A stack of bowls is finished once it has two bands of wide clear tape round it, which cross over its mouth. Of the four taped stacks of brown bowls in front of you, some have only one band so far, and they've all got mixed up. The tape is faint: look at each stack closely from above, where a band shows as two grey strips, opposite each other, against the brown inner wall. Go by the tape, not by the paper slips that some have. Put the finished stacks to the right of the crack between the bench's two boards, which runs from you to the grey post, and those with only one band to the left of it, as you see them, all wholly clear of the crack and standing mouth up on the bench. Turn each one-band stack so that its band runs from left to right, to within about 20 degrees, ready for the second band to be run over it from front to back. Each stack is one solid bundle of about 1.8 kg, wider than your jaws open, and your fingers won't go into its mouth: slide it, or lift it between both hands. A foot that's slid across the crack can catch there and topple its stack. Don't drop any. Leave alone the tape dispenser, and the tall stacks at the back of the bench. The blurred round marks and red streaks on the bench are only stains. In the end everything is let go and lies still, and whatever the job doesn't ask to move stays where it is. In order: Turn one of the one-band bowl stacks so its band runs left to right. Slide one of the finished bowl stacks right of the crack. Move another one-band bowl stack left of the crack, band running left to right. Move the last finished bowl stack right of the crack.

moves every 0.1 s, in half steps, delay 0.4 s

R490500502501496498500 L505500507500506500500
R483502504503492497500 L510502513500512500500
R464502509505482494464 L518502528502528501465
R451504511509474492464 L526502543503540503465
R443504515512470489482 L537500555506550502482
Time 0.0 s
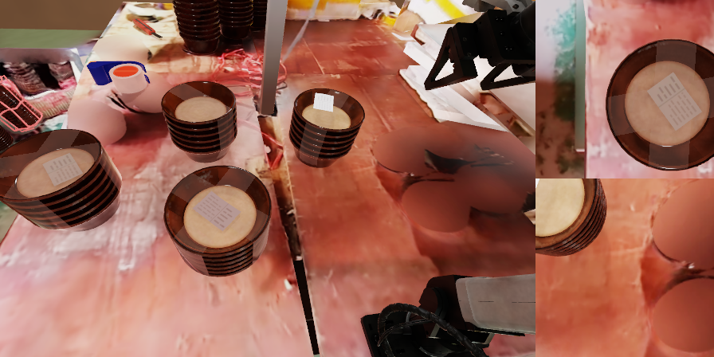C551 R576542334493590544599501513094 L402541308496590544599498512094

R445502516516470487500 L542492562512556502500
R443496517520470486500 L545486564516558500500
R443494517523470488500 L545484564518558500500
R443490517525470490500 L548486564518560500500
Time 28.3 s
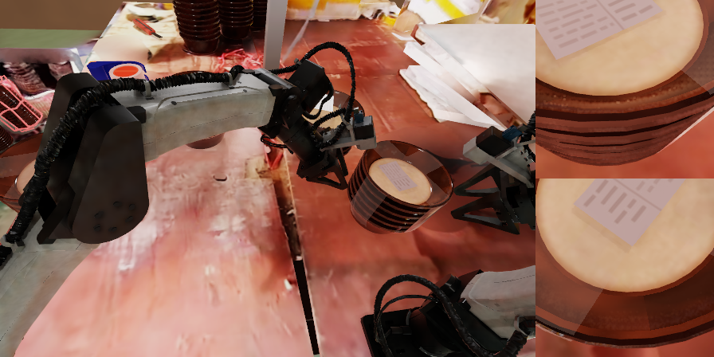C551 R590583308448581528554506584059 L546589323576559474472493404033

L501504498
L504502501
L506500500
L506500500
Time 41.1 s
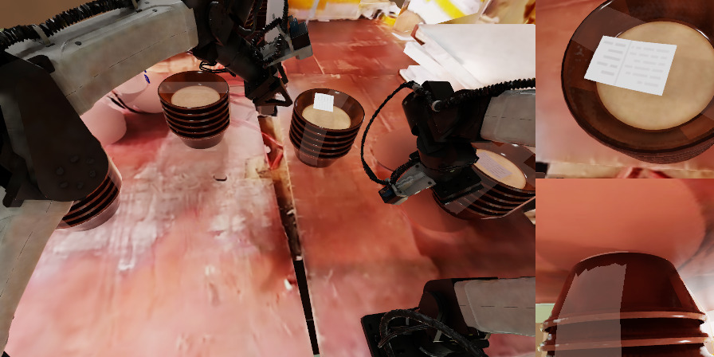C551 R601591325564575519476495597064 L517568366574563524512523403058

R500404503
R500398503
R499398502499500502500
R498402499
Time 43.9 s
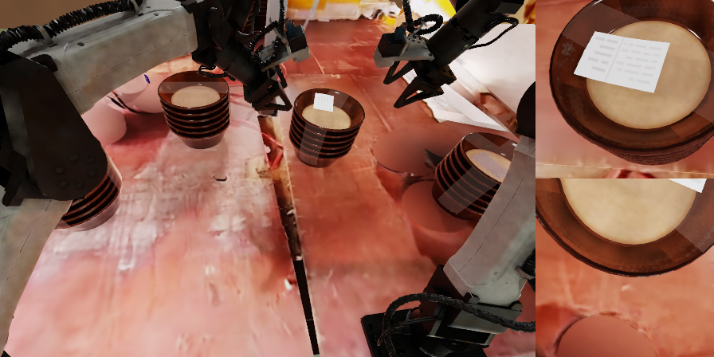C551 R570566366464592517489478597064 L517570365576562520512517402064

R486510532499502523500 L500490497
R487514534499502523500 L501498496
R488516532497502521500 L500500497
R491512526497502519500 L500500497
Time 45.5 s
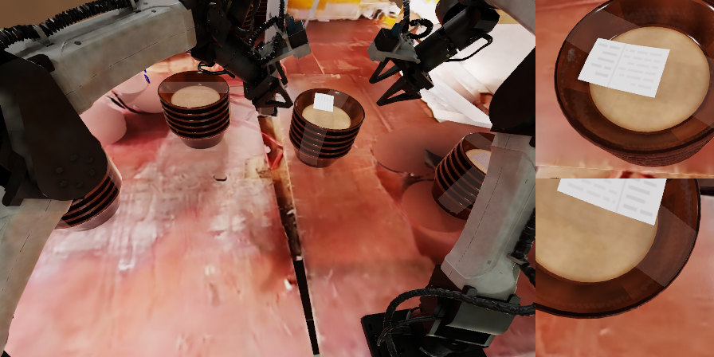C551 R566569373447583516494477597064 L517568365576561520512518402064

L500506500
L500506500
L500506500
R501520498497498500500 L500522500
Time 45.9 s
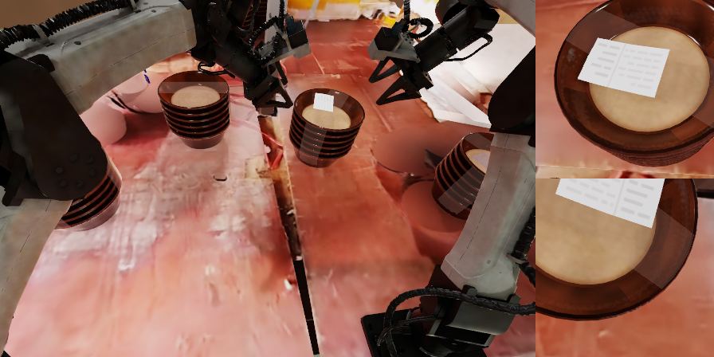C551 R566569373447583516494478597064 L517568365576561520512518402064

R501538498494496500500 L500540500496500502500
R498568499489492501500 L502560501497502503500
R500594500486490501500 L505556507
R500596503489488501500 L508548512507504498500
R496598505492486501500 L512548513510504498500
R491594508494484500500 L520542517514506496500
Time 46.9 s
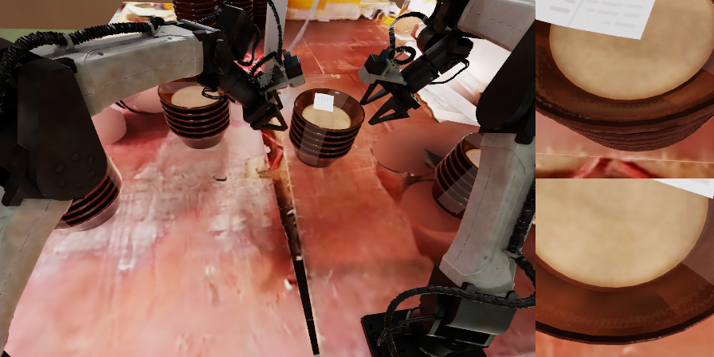C551 R566583371445583503490489599064 L516584363574565516512511401064

R473528501503486500500 L533544507504508501500
R468520494500488503500 L543522499505512497500
R463518485495490506500 L549504489505514494500
R457512474489490509500 L556500471502518491500
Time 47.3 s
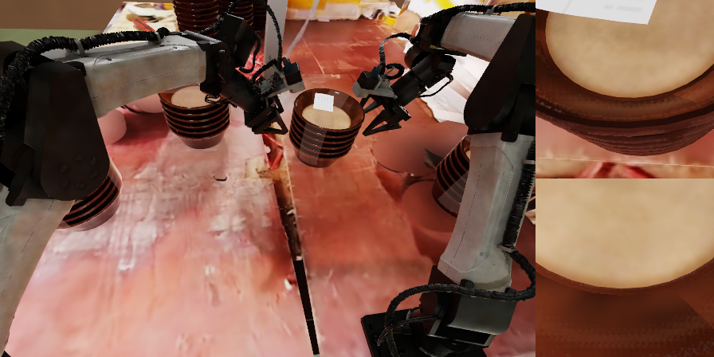C551 R565592371444583498486493599064 L517588364574565516511512401064

R452508464486490514500 L559506458501522490500
R445506456483492517500 L559508453499524489500
R439504448480492520500 L568504442499528486500
R443502438482494519500 L565504432500530484500
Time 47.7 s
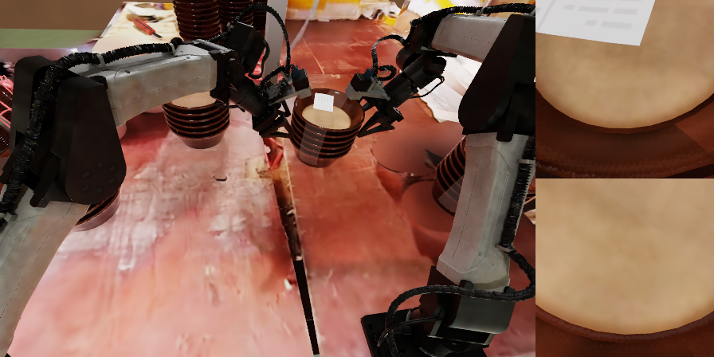C551 R561592371444583496482493598064 L522588364576564515508514401064

R446498425483494517500 L565502424500532484500
R448498406480496517500 L563500407500536484500
R451496390477498517500 L564484397506538484500
R454494375476502519500 L566466385510542479500
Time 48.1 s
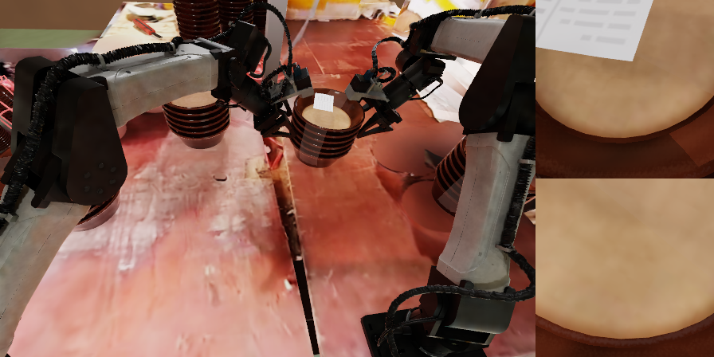C551 R561593371442581497483492598064 L522589364576564515508514401064

R457490366478506520500 L568454377511544478500
R461486364479508522500 L574450373512550476500
R464484370485512521500 L578448372512554473500
R461482407489506519500 L578444393513548472500
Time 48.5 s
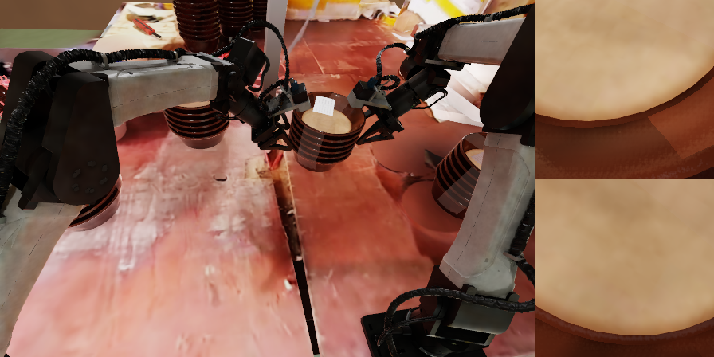C551 R560595363439579500488491599064 L521595356575565508503508400064

R463478411493508520500 L577444387512552471500
R466478411496512523500 L577444379507556470500
R467478422497510521500 L575444388507552470500
R466476442496504520500 L574444395505548473500
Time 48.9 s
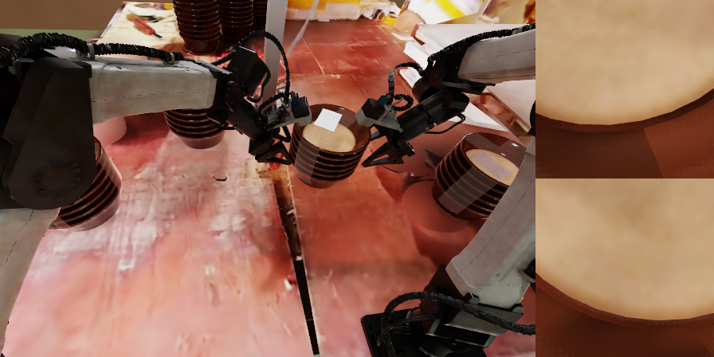C551 R561595345437577500497497600064 L522595347575566501495507400064

R466476442497508521500 L572446385502552473500
R472478419499516523500 L573446371501560472500
R471478423497514521500 L574446373498558472500
R470476448499506520500 L570446384496550473500
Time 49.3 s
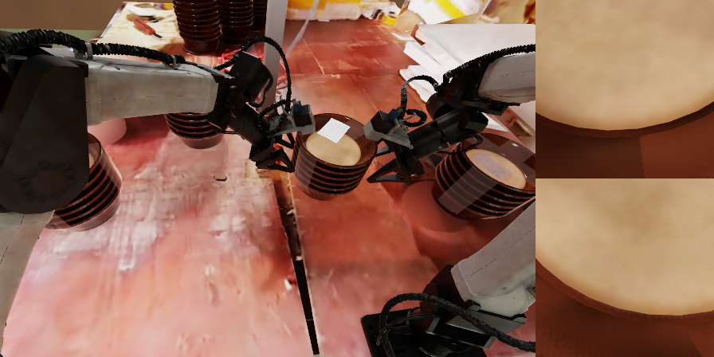C551 R562595337435576504504498600064 L523595342576564496487509401064

R468478473501500517500 L566446401496542473500
R473482448502510520500 L569446394495550472500
R479484419503522521500 L577446376492562472500
R480482425502518520500 L577446379492558472500
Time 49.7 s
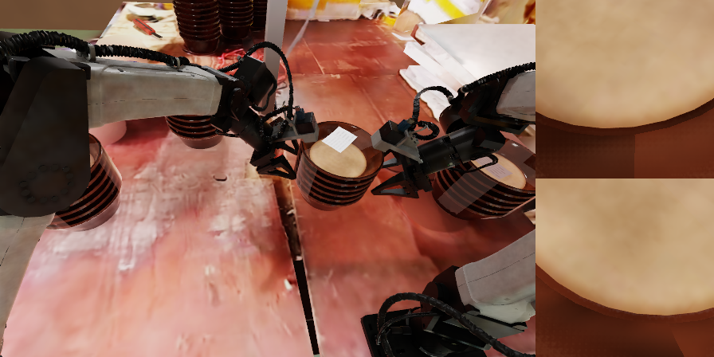C551 R562594329433574510513498599064 L525595336576564488477510403065

R479482448501512517500 L571460389491552471500
R479484453503512518500 L571464398491552471500
R485490437503520518500 L578464399491556471500
R484490439504520514500 L582466404491554471500
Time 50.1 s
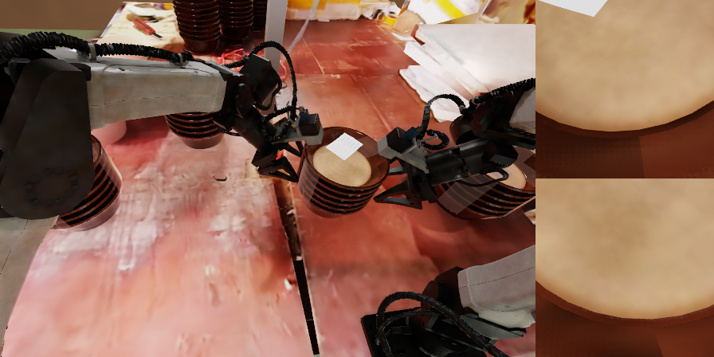C551 R563594323432572516521498598064 L526593333575564482469510405065

R481490452504514514500 L576472407489546472500
R481492470502504510500 L553482432491532479500
R484496481502500507500 L537490453493522484500
R492498485503498503500 L522496468495516488500
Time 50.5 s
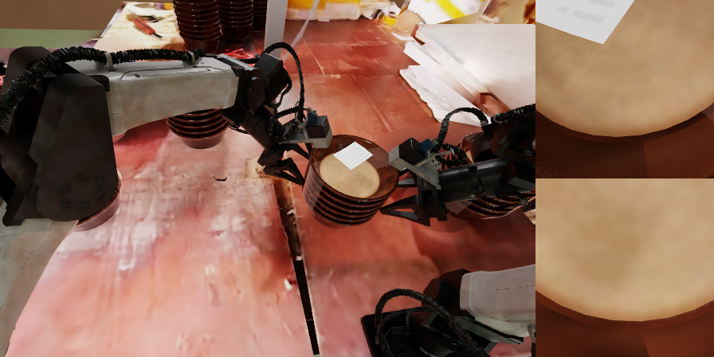C551 R565594317433570525532497595064 L530591330574562474458512410065

R498500487506498500500 L514500480498512490500
R499502489507496498500 L506504490499510492500
R501502490505498497500 L503506497500508494500
R508500488505502497500 L496502499500506494500
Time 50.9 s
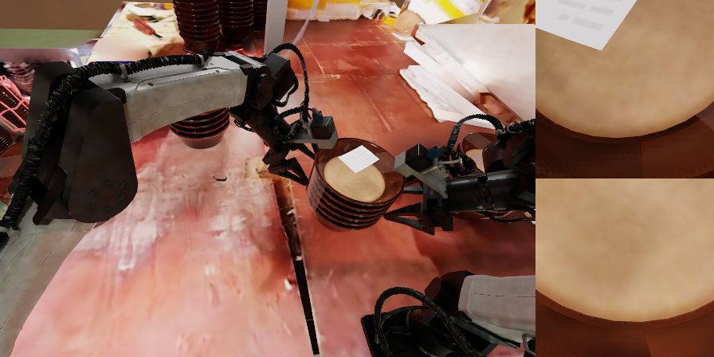C551 R566594315435570530537495593064 L531591330573562471454513412065

R510498488503508497500 L492500503500504494500
R512496486503510497500 L489502504
R509494484503508497500 L486500504498502496500
R509496484501510498500 L482500506
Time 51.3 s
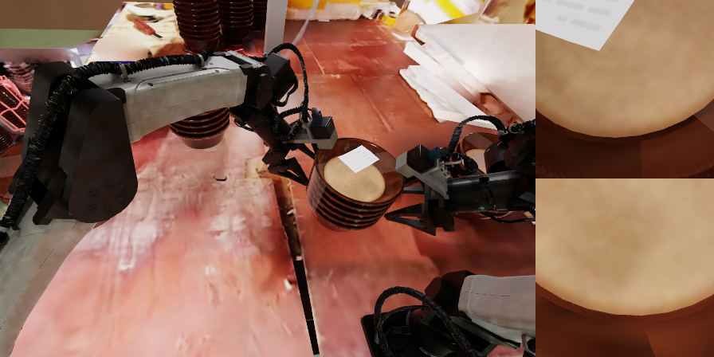C551 R567594315435570530537494593064 L531591330573562471453514413065

R509496484501510498500 L478498510497498497500
R507496482500510497500 L477498509
R501498483 L480496504
R497502485 L487492500
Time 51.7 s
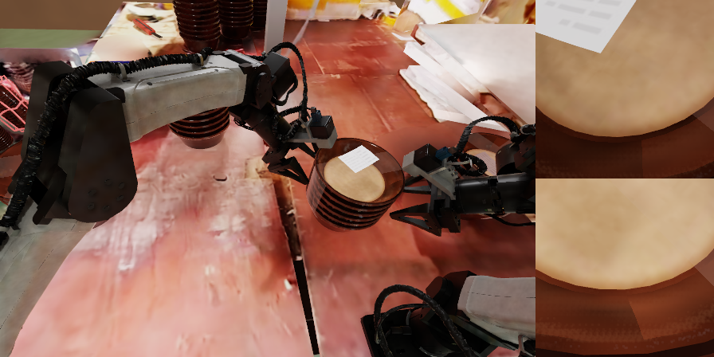C551 R570593315438570535542492591064 L531590330573561471453515413065

R495504485 L491492495
R495506488 L492492494
R495506488 L494492495
R495506488 L494490495
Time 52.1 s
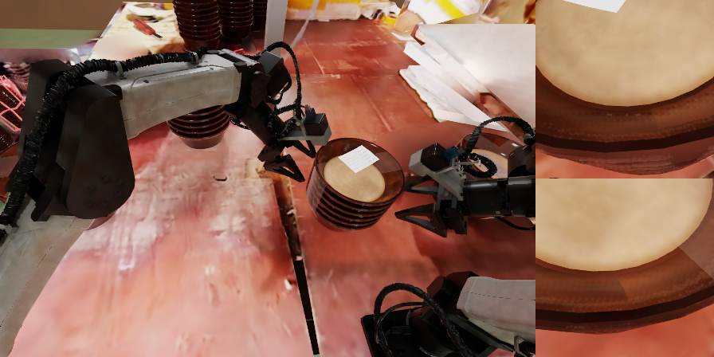C551 R572591314440570538546491588064 L529591332574562472455514412065

R496504489 L494488498
R499504492 L494488498
R500504494 L496486499
R501504496 L497490497
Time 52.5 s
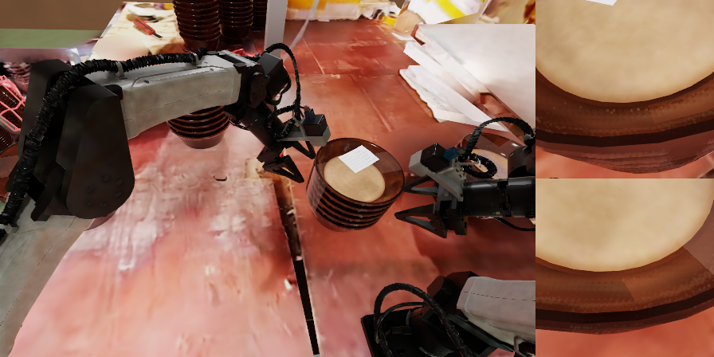C551 R571592314440570538546491588064 L529591332574561471454514412065

L498494499
hold
L498504499
L500504500
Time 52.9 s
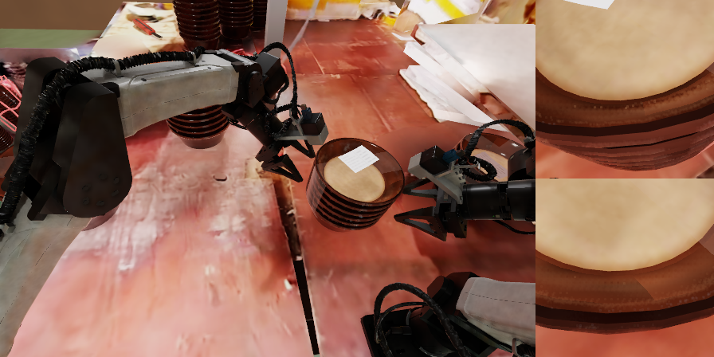C551 R571592313440570538546491588064 L528590332574560471454515412065

L500504500
L500504500
L502504501
hold
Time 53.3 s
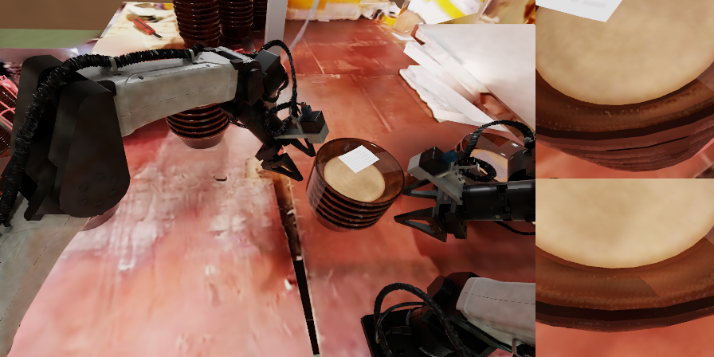C551 R571592312440571538546492588064 L528589332575560471454515413065

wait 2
R500500503497494500462 L498502499496494505500
R502500507494490498462 L497500495494490508500
R504500514487482497481 L495496488486480514500
R509498523484474494500 L493490484484474518500
R509498529482468493500 L496480483483468520500
R508500525480466493500 L499476489486464520500
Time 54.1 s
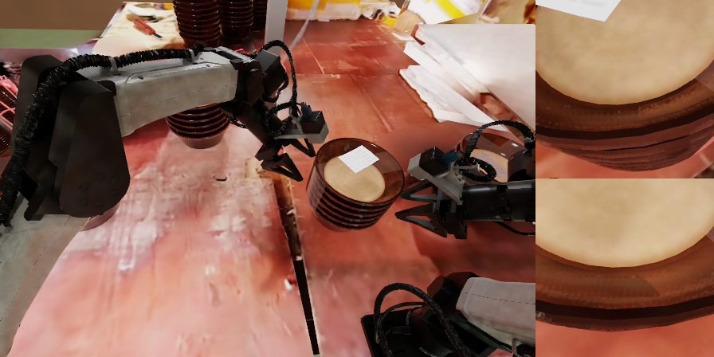C551 R571593312440571537546494588027 L528590331574560470454513412065

R503502521478464492500 L505482485486462520500
R502502520475464492500 L509488484485462521500
R500502518475462492500 L511490483485462521500
R499504517475460492500 L512488486486460520500
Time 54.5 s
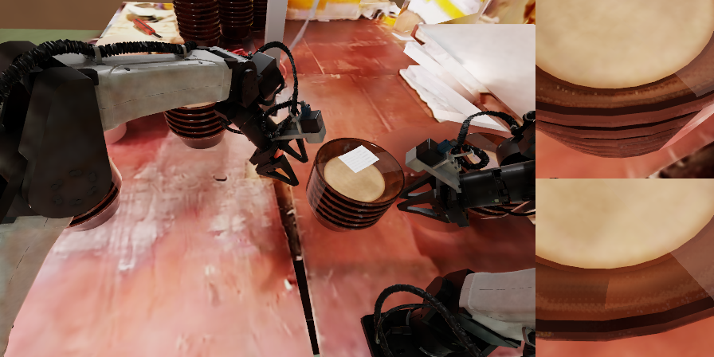C551 R572593315438575524537501593027 L524589328572563471464499407065

R495504515474460494500 L510488485486460520500
R492504512474460494500 L512486486487460518500
R495502506477466493500 L514488493491466513500
R494502500480470496500 L513492498494470510500
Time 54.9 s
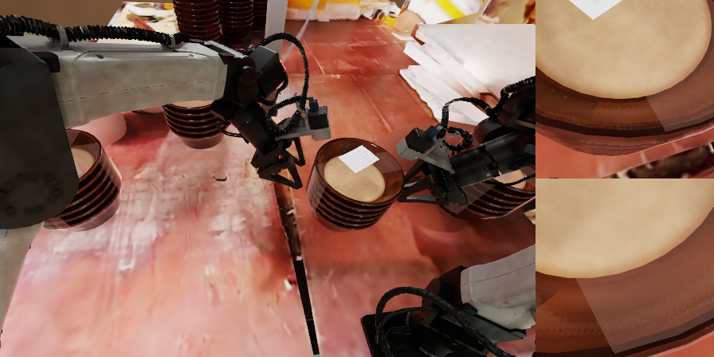C551 R572593320439579505521510597027 L524587323569568475480485403065

R490502494486476498500 L517496504499480507500
R484502494490478499500 L522498508503488505500
R472498489490484505500 L533490507507496498500
R465492491489488509500 L540482505511500493500
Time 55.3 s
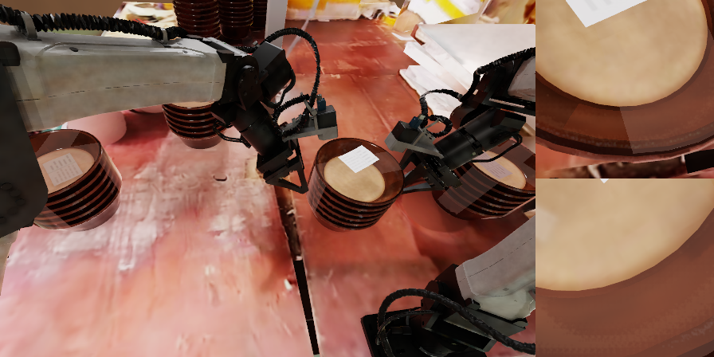C551 R572593323443581486504520598027 L525585319567572479499473404065

R458486491489494517500 L548474502510502488500
R449480488488498524500 L551472499510504485500
R439476485485496527500 L548466502511502481500
R429472484484496531500 L546460505514498478500
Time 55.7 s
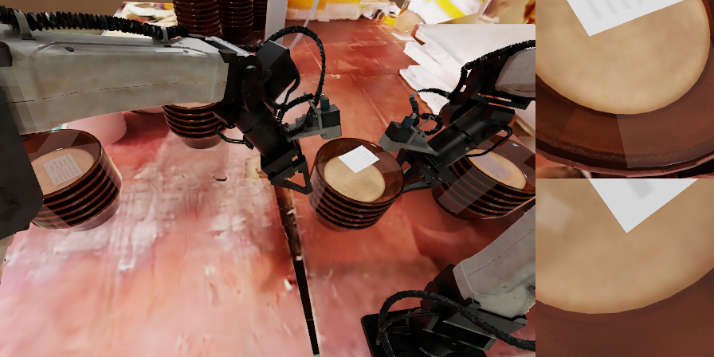C551 R570593322444581480498523597027 L526584319566572480502472404065

R419472481484490531500 L538454501516492475500
R409472480484486531500 L529448496519488472500
R393472475481478531500 L515438489520480470500
R383472471481474531500 L509428487524474468500
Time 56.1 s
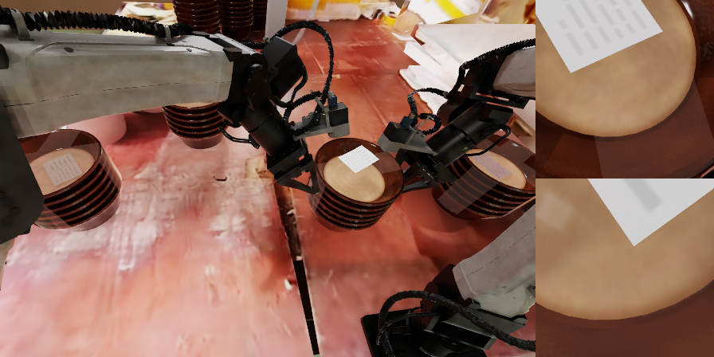C551 R569593322445581480498523597027 L528582318567572481502472404065

R372472465480470530500 L500424482526468467500
R368474458478470529500 L494422479529464466500
R389474463478480529500 L512426492529474466500
R395476460478484526500 L515434492526476470500
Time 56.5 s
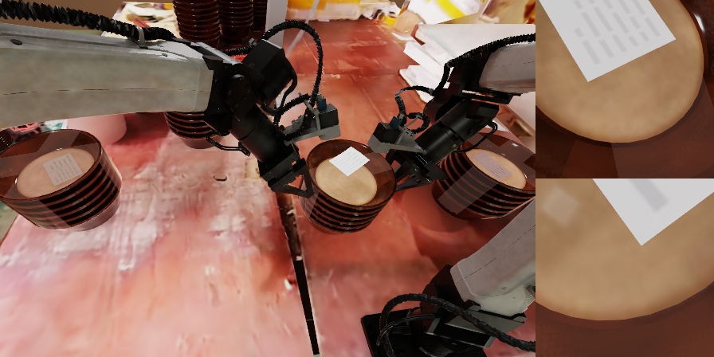C551 R562593322447581473486523596027 L522582314569571489514471405065

R397476457476486525500 L511444491523476473500
R390478454478484523500 L502448486524474475500
R388478449476484525500 L493462481520478480500
R395478450476490525500 L491472482517480486500
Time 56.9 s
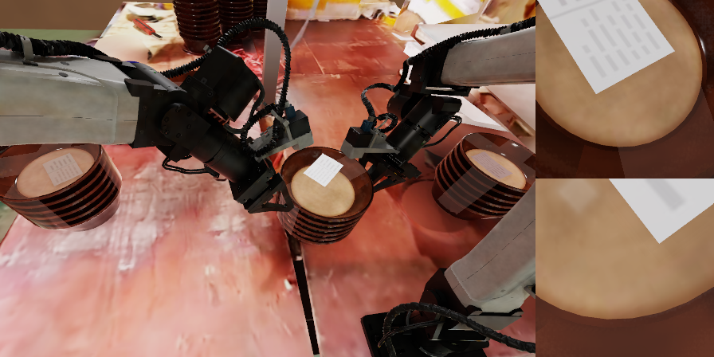C551 R552592319451580465471523593027 L514581307570571500528473408065

R400478451478492523500 L489482482515482489500
R397480449479496524500 L481486476513484490500
R392480445479498524500 L473490470512486492500
R390480444481498526500 L469494466511488493500
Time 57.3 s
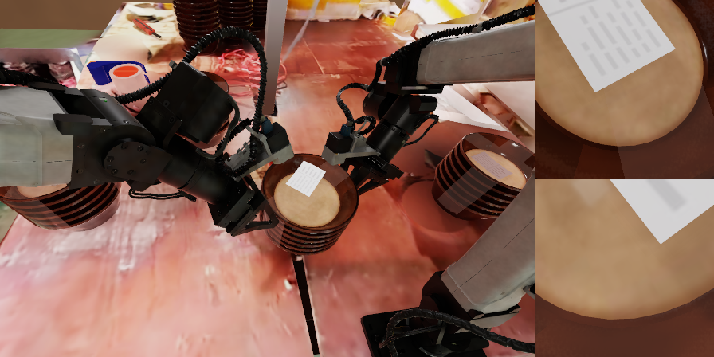C551 R543592316456580459461524589027 L506581299569572508538473412065

R392478442484504525500 L467490461511496493500
R390476441486508525500 L465488457512502492500
R389474439489512525500 L463488450512508492500
R388472437491518526500 L458488448512520492500
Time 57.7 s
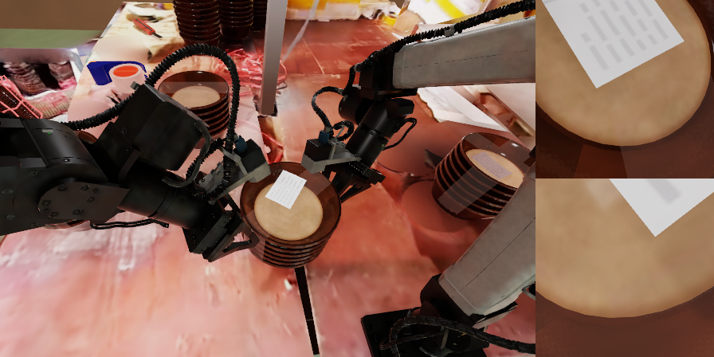C551 R534593310458578453455527585027 L498583292567573512545473415065

R390472432489526528500 L455486451513534490500
R399470443489526528500 L464484459513538488500
R405468451491532529500 L468486473513546488500
R411466453494536529500 L469490481515552489500
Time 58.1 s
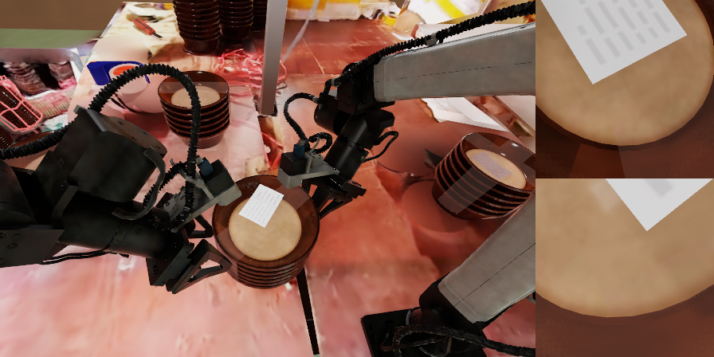C551 R524593302459577452455529585027 L489584283566574513546474415065

R417464458497540531500 L474490499516556487500
R422460465500540531500 L480488512518558489500
R426460482502540531500 L492482528518556489500
R429458494508540531500 L500480534519554487500
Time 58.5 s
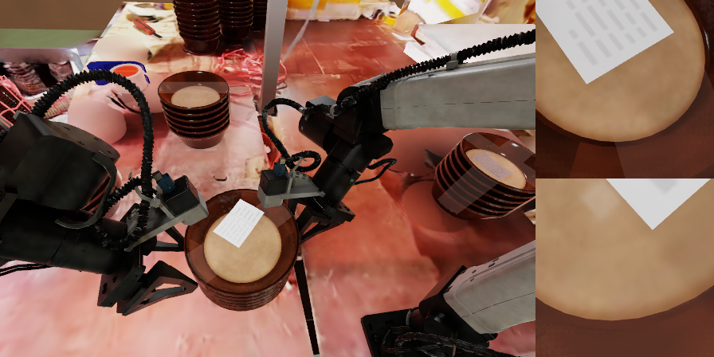C551 R517593292454578458467529590027 L479583277569573505534475409065

R429456503510534532500 L508478541519546487500
R430454508514530533500 L515476544520540486500
R433454514514518533500 L521478544519530484500
R436454516517510533500 L525476542517520483500
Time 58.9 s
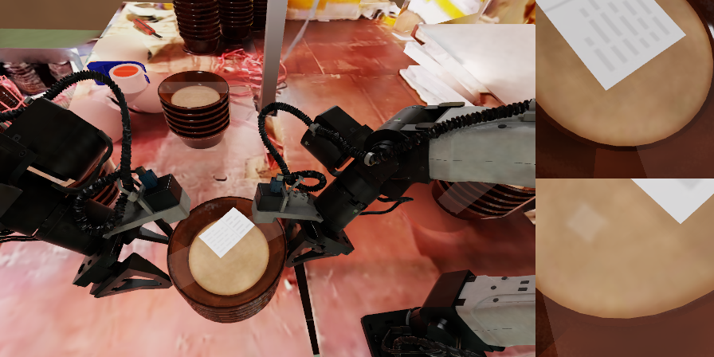C551 R513592283444578470489529595027 L473583280569571489510475404065

R450466515514502527500 L519482530512512486500
R463478513514498520500 L514488520508506491500
R477488512512498513500 L507492511502504494500
R488496508509498508500 L500498506500504497500
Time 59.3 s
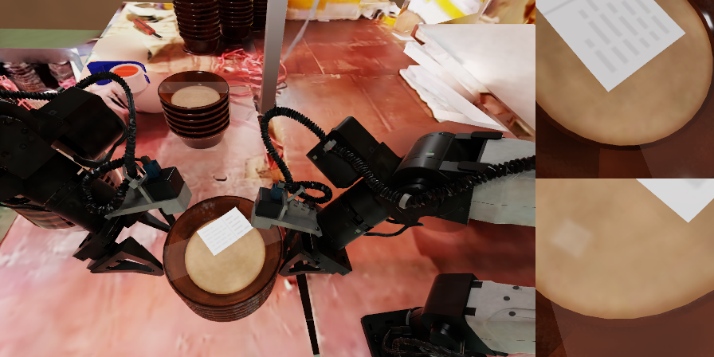C551 R512592281442578479502528596027 L472583283567572480497476403065

R495502509507500504500 L496500505500504500500
R495502509507500504500 L495502503
R502498507509502502500 L490500502496498502500
R505492507507504504500 L486498504496494502500
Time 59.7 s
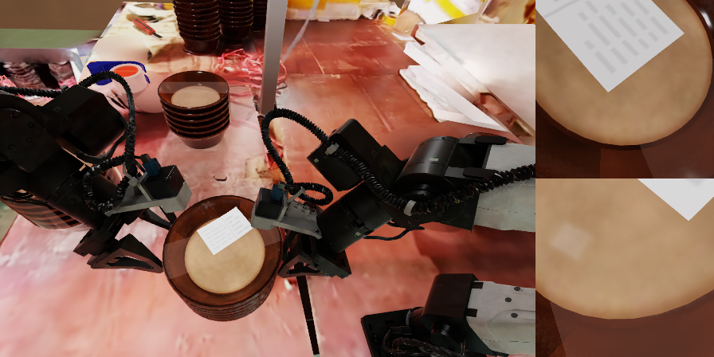C551 R512593281441578480504528596027 L472583283567571479494477403065

R508488509507504504500 L483496504496492502500
R508490512507506504500 L483494501499492502500
R509492511506506502500 L483492499499492502500
R508492509506506502500 L483492499499492502500
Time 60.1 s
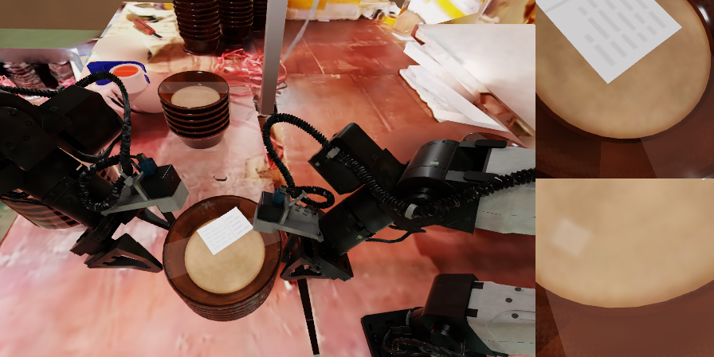C551 R514593280442579480505528596027 L471583283567571479494477403065

R505492510506504502500 L485498495495494503500
R499496510506502502500 L490502494495496503500
R495498512507502504500 L495504493
R492498512507500504500 L497504495
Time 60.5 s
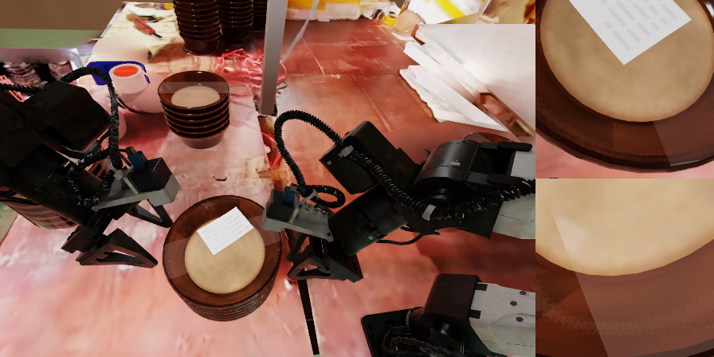C551 R516592280442579482508528596027 L469582285568571483499478402065

R490496512509500505500 L495504496
R490494512509500505500 L495504496
R490494512508500506500 L495504496
R488494511508500506500 L497504497
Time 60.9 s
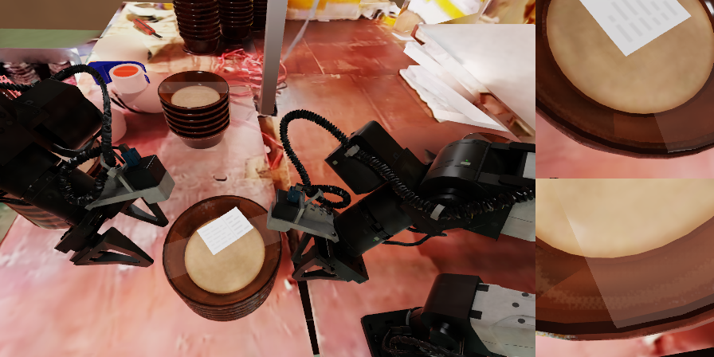C551 R518592280442580482509528596027 L468581285568571484501477403065

R488494511506500505500 L497504497
R491494508505500504500 L498504499
R493496505 L498504499
R496496502
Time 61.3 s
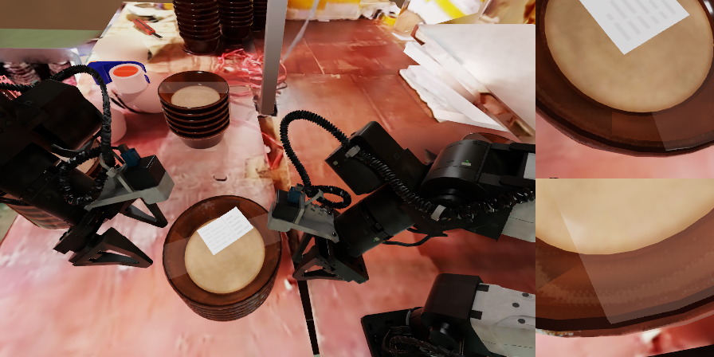C551 R518592280442580483509527596027 L467581284568571483501476403065

R497498500
hold
hold
hold
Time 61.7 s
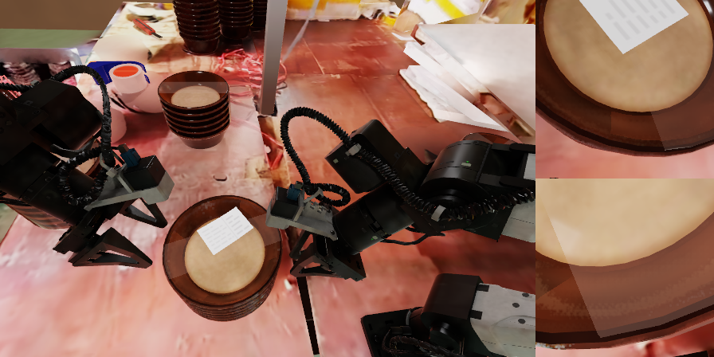C551 R517592281441579485509525596027 L467581284568571483501476403065

hold
hold
hold
R500468500 L500478500
